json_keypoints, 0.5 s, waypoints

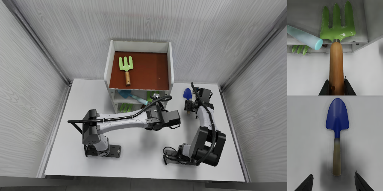R 310 -283 85, 48 1 -88, 0 -100 -2, 64. L 179 -37 212, 60 5 -80, 3 -100 -3, 22. Camera -155 0 976, 50 3 -87, 9 -100 2
{"right": {"points": [251.5, -284.4, 190.1, 309.8, -241.1, 85.7, 309.4, -325.0, 84.4]}, "left": {"points": [106.8, -42.4, 307.7, 179.3, -57.6, 211.0, 177.9, -16.0, 212.4]}}

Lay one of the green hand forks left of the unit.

{"right": {"points": [251.7, -284.5, 190.2, 310.1, -242.6, 85.3, 308.8, -326.7, 84.7]}, "left": {"points": [99.4, -46.7, 319.5, 171.9, -63.0, 223.3, 170.7, -23.9, 223.7]}}
